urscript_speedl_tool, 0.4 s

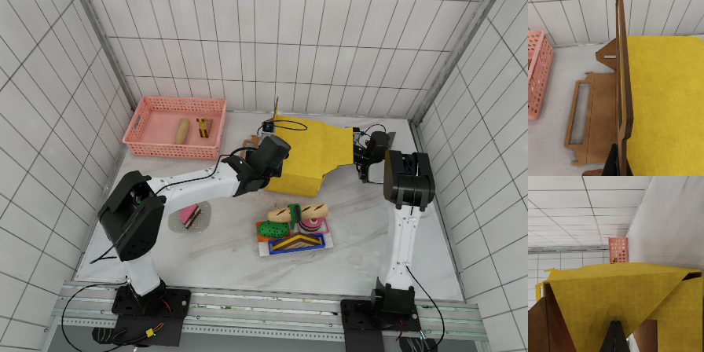R 221 783 679, -84 8 53, 6 100 -6, 0. L 15 682 539, 13 57 81, 99 0 -16, 2. Camera 856, 1 83 56, 100 -1 0

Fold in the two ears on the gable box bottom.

speedl(in_tool([0.000, 0.003, -0.001, 0.00, 0.00, 0.01]), a=5) # right
rq_move(255) # right
speedl(in_tool([0.000, 0.000, 0.000, 0.01, 0.00, 0.00]), a=5) # left
rq_move(255) # left
